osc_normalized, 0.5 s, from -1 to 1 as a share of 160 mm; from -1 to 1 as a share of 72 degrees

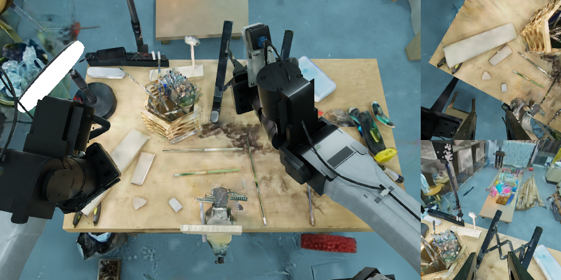R 419 -73 279, 92 18 -36, 22 -97 6, 36. L 244 200 217, 26 -6 -96, 49 -85 19, 34. Camera 65 22 816, 37 -3 -93, -8 -100 0

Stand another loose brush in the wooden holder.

[0.027, -0.642, -0.122, 0.031, 0.135, 0.110, 0.22, 0.198, -0.363, -0.430, -0.113, 0.136, 0.307, 0.27]
